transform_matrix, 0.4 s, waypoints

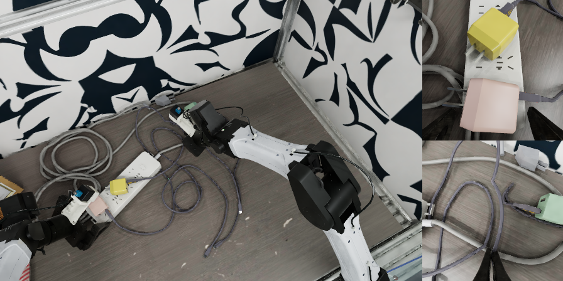R 566 -120 36, 58 29 -77, 45 -89 0, 4. L 467 209 29, 24 -57 -78, -91 -41 2, 95. Camera 164 -9 776, 43 -20 -88, -45 -89 -1
right matrix: 0.684 0.449 0.576 0.566 0.347 -0.894 0.285 -0.120 0.642 0.005 -0.766 0.036; gripper: 0.004
left matrix: 0.335 -0.910 0.244 0.467 -0.709 -0.414 -0.570 0.209 0.620 0.018 -0.784 0.029; gripper: 0.095

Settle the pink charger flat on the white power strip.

right gripper: 0.000
left matrix: 0.349 -0.906 0.239 0.465 -0.714 -0.423 -0.558 0.212 0.606 0.024 -0.795 0.024
